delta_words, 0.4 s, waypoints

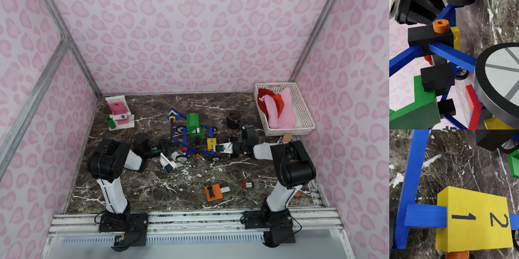R 126 940 518, -71 61 35, -1 -51 86, 16. L -81 900 501, 92 21 34, -22 98 -1, 0. Camera 986, 0 83 55, 100 0 0

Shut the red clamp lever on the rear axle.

R down 1 tipnear 1 close 16 L left 5 down 15 near 1 tipnear 3 cw 1 tipright 1
